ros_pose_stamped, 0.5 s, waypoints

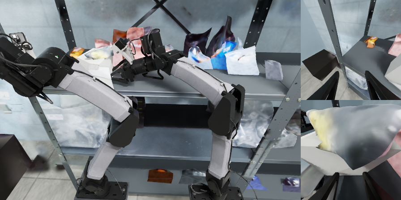R 251 189 414, 6 95 -30, 100 -7 0, 55. L 124 398 477, 82 51 -26, 53 -85 1, 61. Camera -356 14 727, 81 4 -58, 5 -100 0
right_pose: {position: {x: 0.2512, y: 0.1887, z: 0.4144}, orientation: {x: -0.590, y: -0.551, z: -0.431, w: 0.404}}
right_gripper: {position: 0.0551}
left_pose: {position: {x: 0.1237, y: 0.3983, z: 0.4771}, orientation: {x: -0.763, y: -0.221, z: -0.585, w: 0.163}}
left_gripper: {position: 0.0613}

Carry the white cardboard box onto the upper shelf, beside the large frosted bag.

right_pose: {position: {x: 0.2442, y: 0.1769, z: 0.5010}, orientation: {x: -0.627, y: -0.461, z: -0.502, w: 0.378}}
right_gripper: {position: 0.0543}
left_pose: {position: {x: 0.1241, y: 0.3982, z: 0.4775}, orientation: {x: -0.764, y: -0.215, z: -0.585, w: 0.163}}
left_gripper: {position: 0.0618}
